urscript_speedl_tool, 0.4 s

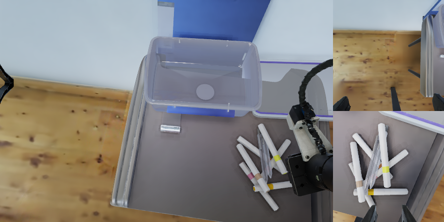R 257 585 111, 0 96 27, 97 -7 23, 31. L -274 388 195, 6 89 46, 100 -2 -9, 93. Camera 704, 0 93 36, 100 0 0

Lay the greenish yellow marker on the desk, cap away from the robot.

speedl(in_tool([-0.014, -0.006, 0.041, 0.00, 0.00, -0.01]), a=5) # right
rq_move(173) # right
speedl(in_tool([0.000, 0.000, 0.000, 0.00, 0.00, 0.00]), a=5) # left
rq_move(0) # left
